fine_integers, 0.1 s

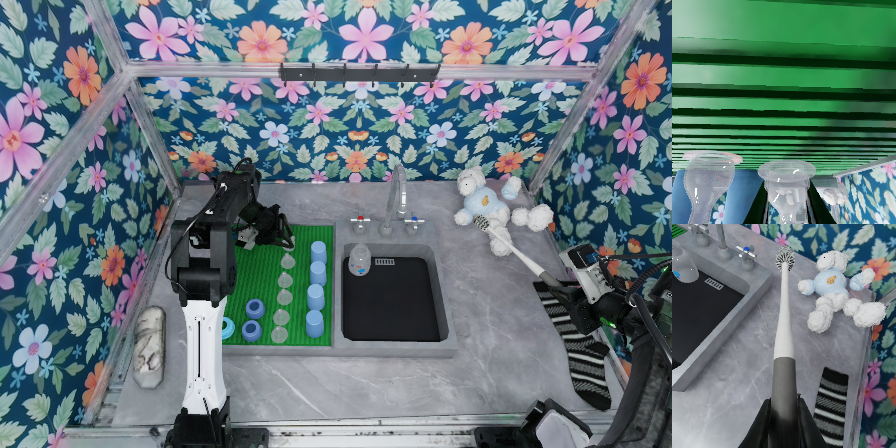R 229 -354 243, 75 22 -63, 43 -88 21, 19. L 467 195 74, 1 -56 -83, 100 4 -1, 24. Camera -116 86 856, 63 -2 -77, -1 -100 1
22885,-35449,24258,-27157,-7776,-13531,1873,46697,19497,7428,18472,19182,-5698,2437

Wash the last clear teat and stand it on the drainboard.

22877,-35436,24254,-27148,-7774,-13529,0,46877,19397,7706,18465,19073,-5546,4182
